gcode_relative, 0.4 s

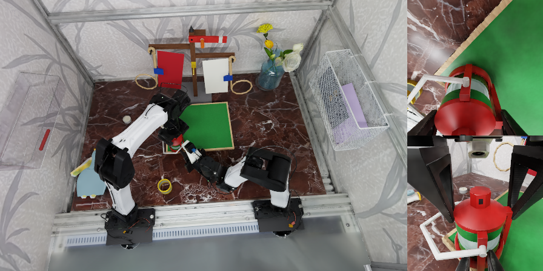R 252 75 112, 74 65 -16, 66 -75 0, 21. L 289 100 144, -1 -2 -100, 70 -71 1, 66. Camera -135 4 987, 45 -2 -89, -7 -100 -1

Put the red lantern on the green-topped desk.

T1 G91 G1 X0.7 Y-1.0 Z0.2 A0.1 B0.1 C-0.2 S0.0
T2 G91 G1 X0.0 Y0.0 Z0.0 A0.0 B0.0 C0.0 S54.7
